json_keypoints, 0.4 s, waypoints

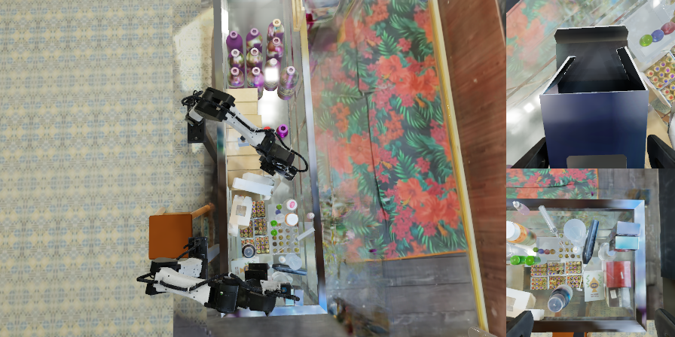R 275 -353 323, 50 -1 -87, 1 -100 2, 94. L 352 88 25, 25 -18 -95, -60 -80 0, 78. Camera 231 -161 1454, 1 16 -99, 100 -4 0
{"right": {"points": [215.8, -352.1, 426.7, 274.5, -296.4, 321.4, 276.1, -410.4, 323.7]}, "left": {"points": [321.6, 110.5, 138.9, 322.3, 49.5, 24.6, 381.1, 127.5, 25.1]}}

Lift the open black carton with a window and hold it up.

{"left": {"points": [323.8, 110.5, 135.2, 327.7, 52.4, 20.9, 380.8, 125.4, 21.3]}}
